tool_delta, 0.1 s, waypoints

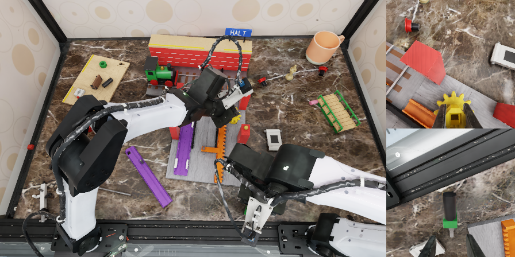R 141 614 90, -1 100 -7, -92 2 39, 35. L 110 635 367, 65 71 28, 40 0 -92, 20. Camera 702, -2 90 44, 100 3 0

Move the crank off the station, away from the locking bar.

R500500500501500500501 L496502507500500499481
